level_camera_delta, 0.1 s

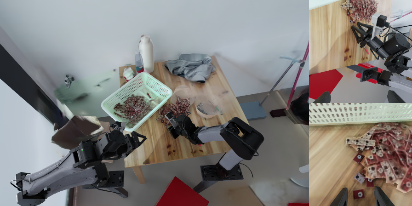R 74 952 461, -51 66 55, 73 -1 69, 39. L -87 761 287, 65 62 43, 61 -77 19, 79. Camera 976, -2 84 55, 100 2 0

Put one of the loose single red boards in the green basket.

R499501498500500500501 L500500500500500500501
